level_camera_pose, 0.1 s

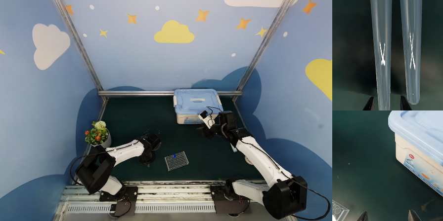R 208 681 430, -55 64 54, 70 -1 71, 43. L -109 863 289, 1 100 0, 96 -1 28, 29. Camera 884, 0 77 64, 100 0 0
R552670358445564554570499571043 L473716322501600500596499528029

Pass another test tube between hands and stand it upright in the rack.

R552670358445564554570499571044 L472717321500600499596500527030
